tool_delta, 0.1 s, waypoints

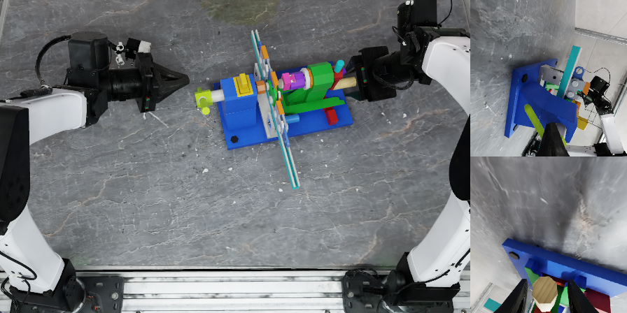R 251 764 423, -41 88 23, 20 34 -92, 42. L -97 719 403, 89 35 29, 25 -91 32, 0. Camera 815, 1 95 32, 100 -1 0

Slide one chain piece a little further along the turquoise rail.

R492499458500501499495 L493507492500497501500
